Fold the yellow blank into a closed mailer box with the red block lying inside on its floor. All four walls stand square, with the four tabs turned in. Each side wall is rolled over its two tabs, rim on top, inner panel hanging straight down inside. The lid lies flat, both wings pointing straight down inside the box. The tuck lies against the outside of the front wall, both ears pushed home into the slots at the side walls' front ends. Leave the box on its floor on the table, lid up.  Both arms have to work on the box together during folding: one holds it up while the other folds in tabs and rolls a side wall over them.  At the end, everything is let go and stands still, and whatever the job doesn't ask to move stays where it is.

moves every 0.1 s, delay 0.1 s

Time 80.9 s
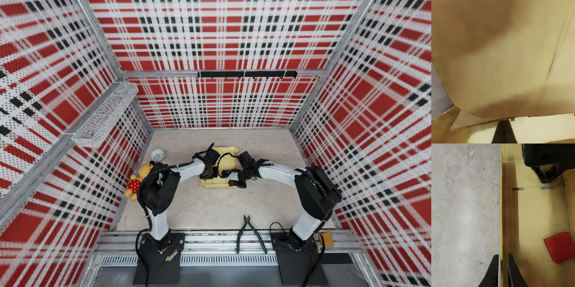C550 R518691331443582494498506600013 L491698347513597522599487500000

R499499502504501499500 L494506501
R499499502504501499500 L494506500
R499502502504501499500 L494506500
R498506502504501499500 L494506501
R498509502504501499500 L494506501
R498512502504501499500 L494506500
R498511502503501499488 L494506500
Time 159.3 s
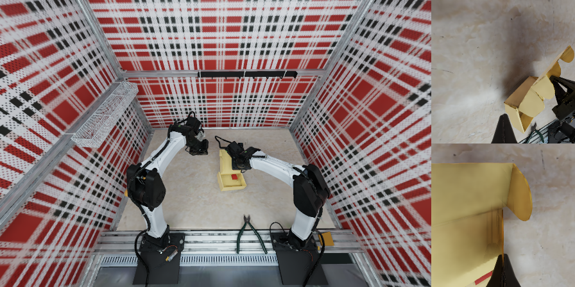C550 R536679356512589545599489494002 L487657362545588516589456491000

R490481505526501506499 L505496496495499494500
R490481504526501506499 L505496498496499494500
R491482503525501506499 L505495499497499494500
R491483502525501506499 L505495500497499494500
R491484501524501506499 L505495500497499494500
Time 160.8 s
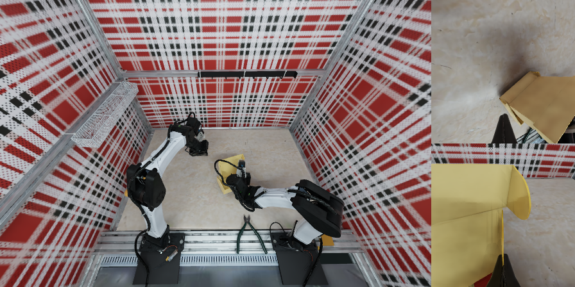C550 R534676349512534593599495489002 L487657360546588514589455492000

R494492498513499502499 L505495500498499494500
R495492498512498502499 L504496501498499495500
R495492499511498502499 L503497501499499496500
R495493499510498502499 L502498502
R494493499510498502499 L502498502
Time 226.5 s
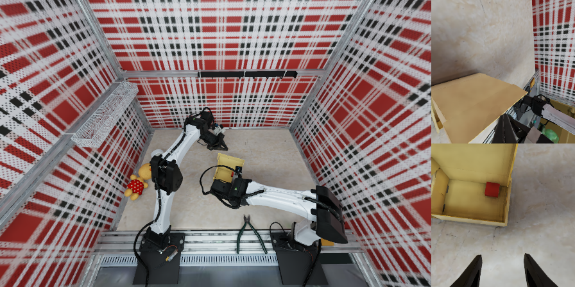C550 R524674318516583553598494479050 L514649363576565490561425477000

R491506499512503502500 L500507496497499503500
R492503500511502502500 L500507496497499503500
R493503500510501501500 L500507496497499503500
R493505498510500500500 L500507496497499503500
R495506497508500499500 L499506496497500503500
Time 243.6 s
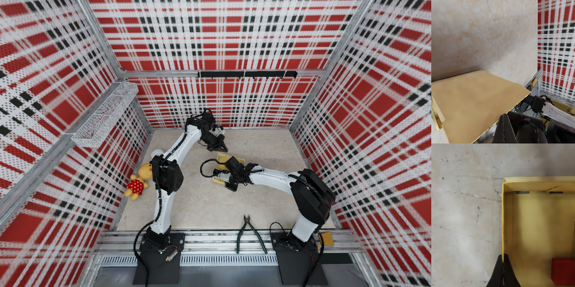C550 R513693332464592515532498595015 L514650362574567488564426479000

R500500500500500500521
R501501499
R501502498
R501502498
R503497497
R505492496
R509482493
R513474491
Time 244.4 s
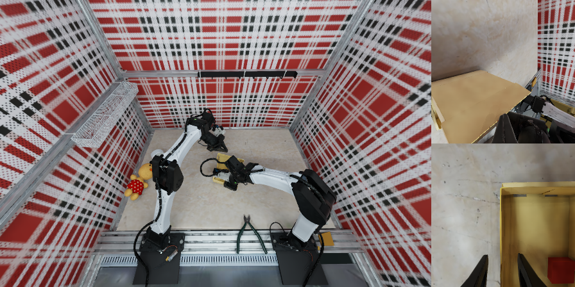C550 R513691333464592516532497595036 L514650362574567488564426479000

R514473490
R514476489
R512486489497500498500
R511494489496500497500
R507498486498501490500
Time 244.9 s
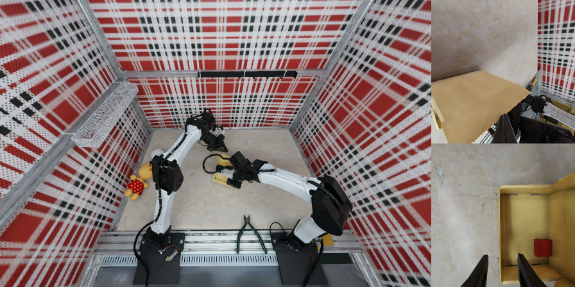C550 R516680332462591518533495594036 L514650362574567488564426479000

R504497482500502483500
R503497480504502478500
R504501477506503475500
R511510479507505473506
R514515481509507472506
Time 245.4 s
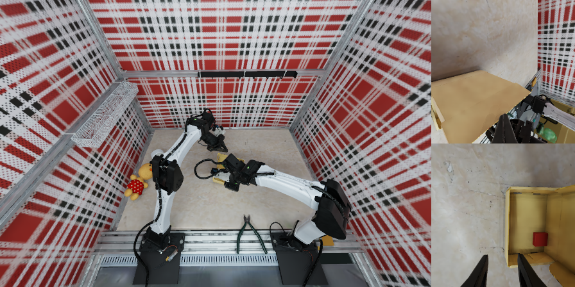C550 R514674326475594524530484594037 L514650362574567488564426479000

R515517484512507472505
R514515485515506473500
R513514487517504476500
R512513489519503477500
R511514490521502479500 L502506499
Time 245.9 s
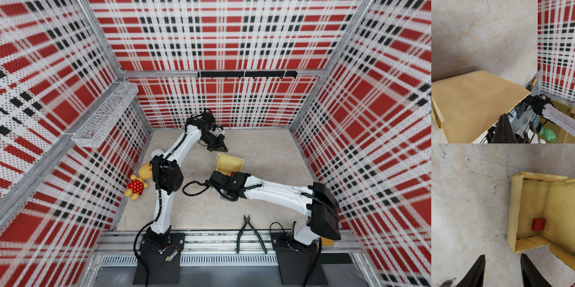C550 R513676319499592540524462589042 L514650362574567488564426479000

R511516490523501480500 L504512497499499500500
R512517490524500482500 L503518495
R513519490525499483500 L501516493
R513516496522519501508 L499507493503499500500
R512512501519537521508 L498499493505499500500
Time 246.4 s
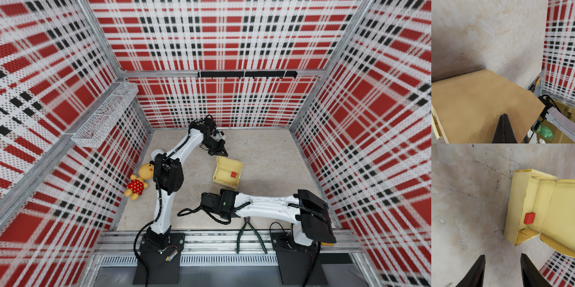C550 R513679312510578561514438577044 L515661360572567485565426483000

R511507505517551537500 L497495490506499500500
R511507504516557545500 L496496488506500501500
R512508502515560548500 L494498485506499503500
R512509502515562550500 L493500484506499505500
R512509501515563550500 L492502482505499505500
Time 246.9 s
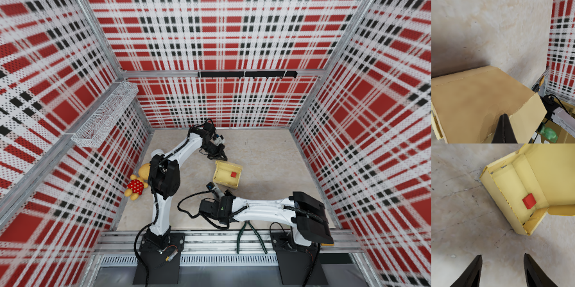C550 R512679313511574566579453540050 L514664355571569486567428481000

R512509501515563551500 L492503482505499504500
R512509501512546535500 L492505484504499504500
R512509502509529518500 L493505487504499503500
R512509502506515505500 L494504490504499503500
R513509502505508499500 L496500493504499502500
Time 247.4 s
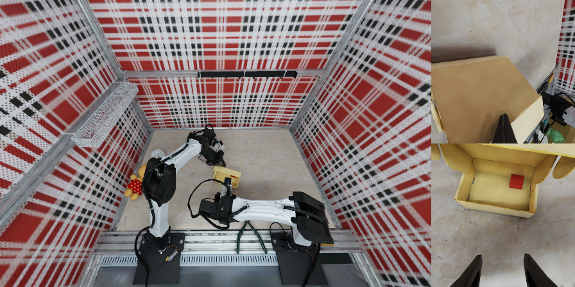C550 R512679312511574566599501484050 L512669348567573487570432479000

R512509501504505495500 L496498495504498501500
R513509501504503494500 L496497496504498501500
R513509501504502493500 L496499494503499501500
R513509501504502492500 L496499494503499502500
R513509502504501492500 L497498495503499502500
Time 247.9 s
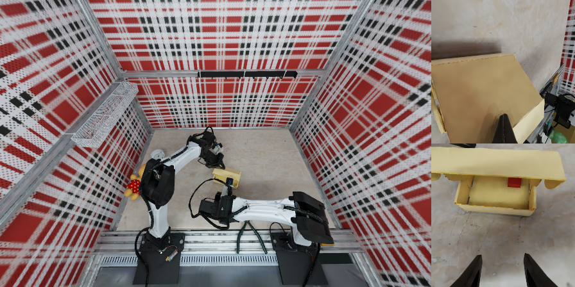C550 R512679312510574566598505479050 L511671347566574488571433479000

R513509502504501492500 L496498495502499501500
R513509502504501492500 L496497495
R513509501504501491500 L496496495
R514509501504501491500 L496495496
R514509501504501491500 L497493498
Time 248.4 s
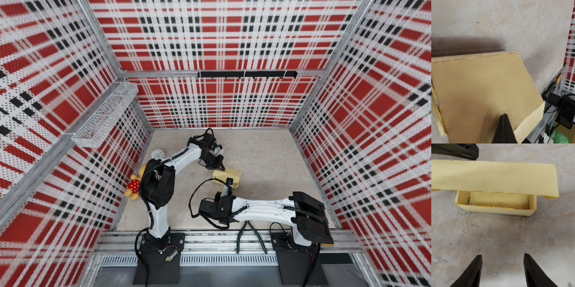C550 R512679312510574566598506479050 L511674346565575488572434478000

R514509502503501491500 L497492498
R514509502503501491500 L497492497
R514509501503501491500 L497492497
R514509501503501491500 L497492497
R514509501503501491500 L497492497
R514509501503501491500 L497492497
R514509501503501491500 L498493498
R513509501503501492500 L499496499
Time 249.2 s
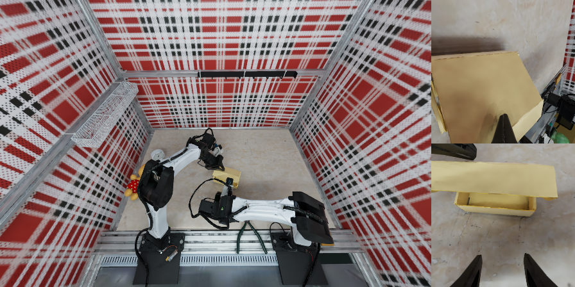C550 R513680313511574567598505478050 L510672345566575490572434478000

R510506500502501494500
R506502500502500496500 L499502500
R503500500 L499502500
R503501501 L499502500
R503501500 L499502500
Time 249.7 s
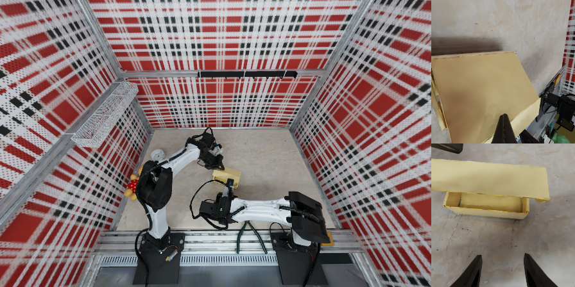C550 R515681313515572568597500478050 L510671345566575491572434478000

R503501500
R503502500 L500502500
R503502500 L500502499
R503501499 L499502500
R502501500 L500502499
R502501500
R502501500
R502501499
R502501500
R503501507507500497491
R503500515515499496491
R503499521521499495484
R500497524525498495489
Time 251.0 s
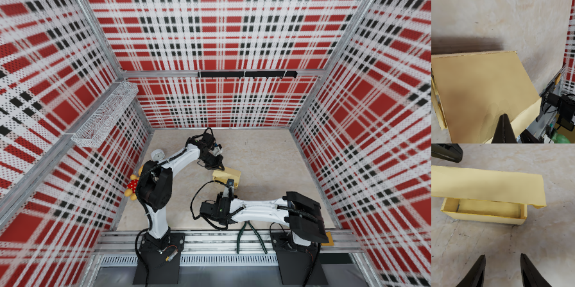C550 R517682315518566573597498478039 L510671345566575490572434478000

R497494526526497496484
R496492527527497496489
R498490529520498498494
R499489531514499500500
R500486527508499501500
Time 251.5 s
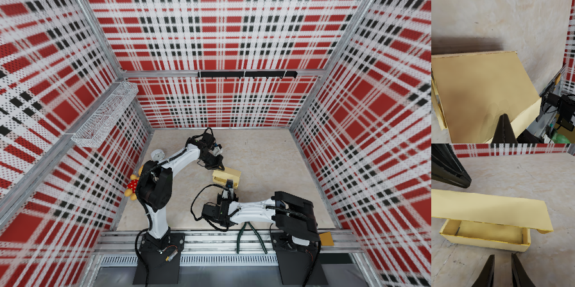C550 R518682324519543588598497480021 L510671345566575490572434478000

R498483520505499502500
R495477511503498503500
R494472507503498504500
R496470505503499503500
R496470504502499503500
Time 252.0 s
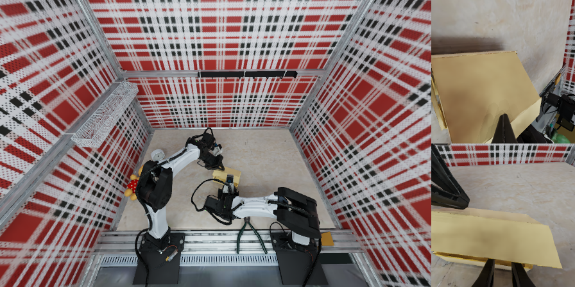C550 R519679329520539590598496480021 L510671345566575490572434478000

R496470503502499503500
R496470503502500504500
R496473503502500504500
R496476503502500503500
R497480503502500503500
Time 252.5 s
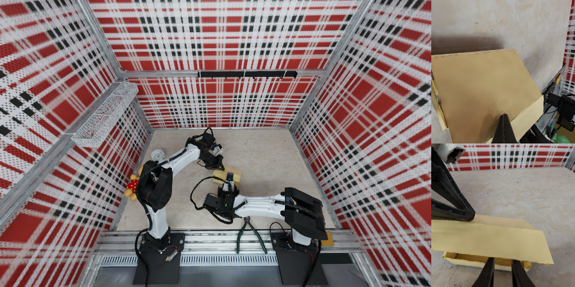C550 R518674330519539590598495481021 L510671345566575491572434478000

R497482503502500504500
R497482503502500504500
R496482503502500505500
R496483503502500505500
R496483503502500505500
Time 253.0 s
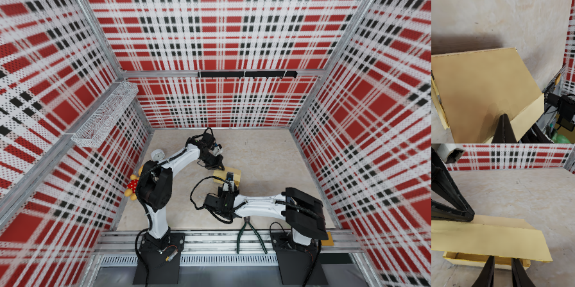C550 R519674329520539590598494481021 L510671345566575491572434478000

R496483503502500505500
R496483503502500505500
R496483503502500505500
R496483503502500505500
R496485503502500504500
R497491503502500503500
R499497501
hold
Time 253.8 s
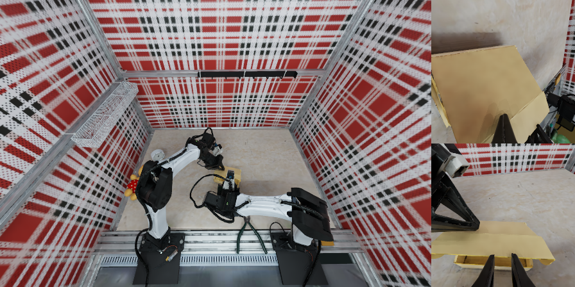C550 R518669330518538591598499481021 L510671345566575491572434478000

hold
hold
R497497490500500500504
R495493480
R494489472500500500508
R494490466500500499506
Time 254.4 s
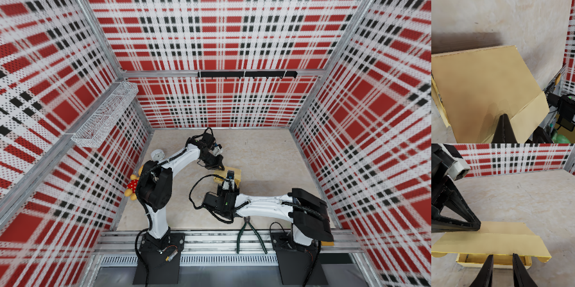C550 R517667328518538591598500481025 L510671345566575491572434478000

R499510470492502499514
R503529475485503498511
R505546480478503498516 L502506499501496501500
R503554481473502500511 L504511498501491502500
R501552483473501501506 L504515498502492503500
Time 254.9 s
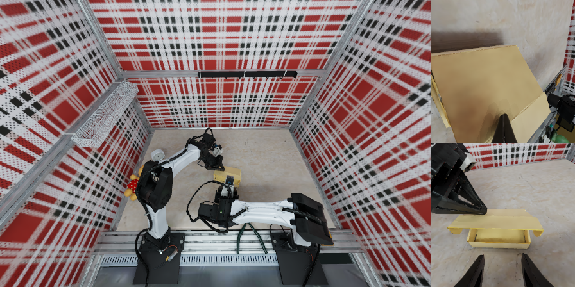C550 R514668319516547587598502481047 L510674344565576490573435480000

R501551484474501501500 L504509504504494502500
R503545488478500500500 L504505510507496500500
R503539489482500499500 L503507511507498500500
R502531490487499498500 L502511509506499501500
R502524491490499497500 L503512508505499501500
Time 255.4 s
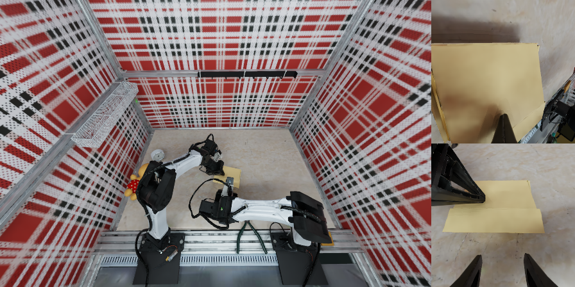C550 R514677317514565575598504479050 L510681342561579493577438484000

R503522492492499496500 L502511508504499501500
R504520493494499496500 L502512507503499502500
R505519494494500495500 L502513507502499502500
R505519494494500495500 L501514506
R505519494494500495500 L501515505
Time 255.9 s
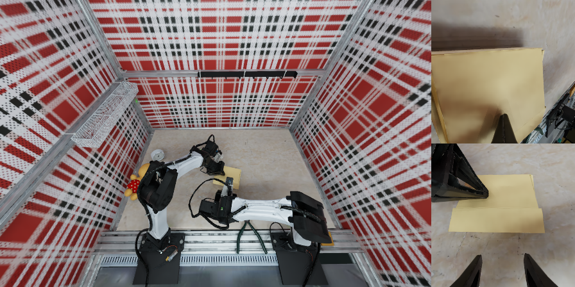C550 R513678316513567573598504479050 L511684343560580496578440482000

R505519494495500495500 L501515505
R505519494495500495500 L501513505
R505519494495500495500 L501511505
R505519494495500495500 L501510505
R505519494495500495500 L501508504
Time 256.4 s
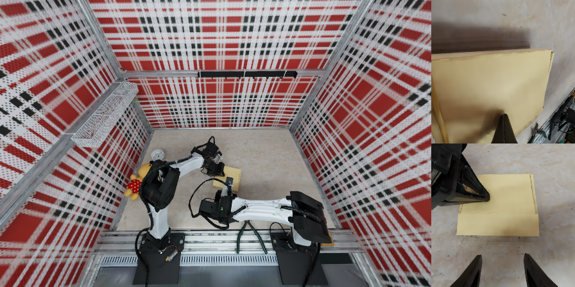C550 R513678316513567573598504479050 L511687344560580496579441482000

R505518494495500495500 L500507504
R505516495495500496500 L500507504
R505511496496500497500 L500506504
R504507497497500498500 L500506503
R504506497 L500506503
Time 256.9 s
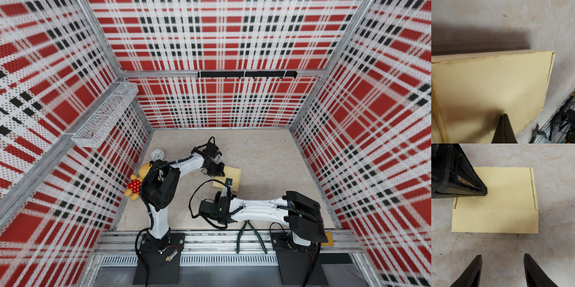C550 R513681315514569571598501479050 L511688344560580497578441482000

R504506498 L500506503
R504506498 L500506503
R504505498 L500506503
R504506498 L500505503
R504505498 L500503503
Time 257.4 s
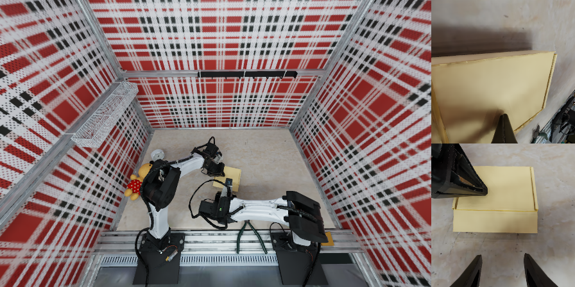C550 R513682315514569571598501479050 L511689344560580497579441482000

R504505498 L500501502
R504505498
R504505498
R504505498
R504505498
R503504499
